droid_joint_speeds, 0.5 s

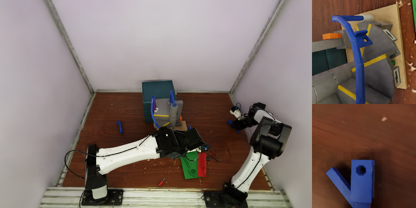R joints -31 122 88 -41 -18 -51, 427 -490 24, 37 13 -92, 39 -92 2, 36. L joints -74 102 105 -64 -30 33, 202 -73 247, 58 -25 -77, -79 6 -61, 31. Camera -110 35 874, 64 1 -77, 2 -100 0

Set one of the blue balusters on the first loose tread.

[0.00, 0.00, 0.00, 0.01, 0.00, 0.01, 0.64, 0.00, 0.00, 0.00, 0.00, 0.00, 0.00, 0.68]
